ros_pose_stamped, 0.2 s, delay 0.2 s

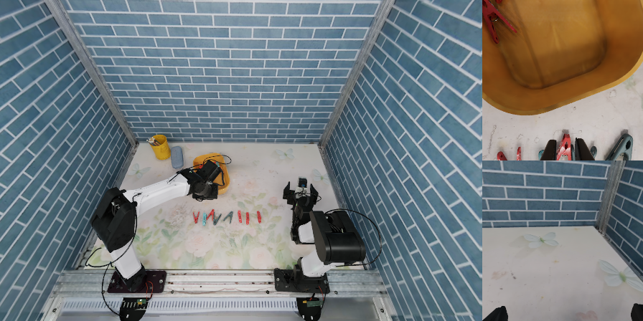R 359 -341 128, 97 -22 -13, -20 -97 11, 92. L 328 63 98, 35 -10 -93, -6 -99 8, 15. Camera -127 -67 879, 64 -1 -77, 0 -100 1
right_pose: {position: {x: 0.3588, y: -0.3415, z: 0.1283}, orientation: {x: 0.751, y: -0.041, z: 0.650, w: 0.109}}
right_gripper: {position: 0.0922}
left_pose: {position: {x: 0.3283, y: 0.0626, z: 0.0982}, orientation: {x: 0.982, y: -0.022, z: 0.181, w: 0.047}}
left_gripper: {position: 0.0155}

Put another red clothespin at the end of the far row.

right_pose: {position: {x: 0.3588, y: -0.3416, z: 0.1283}, orientation: {x: 0.751, y: -0.041, z: 0.650, w: 0.109}}
left_pose: {position: {x: 0.4033, y: 0.0870, z: 0.1142}, orientation: {x: 0.970, y: 0.197, z: 0.134, w: -0.052}}
left_gripper: {position: 0.0154}
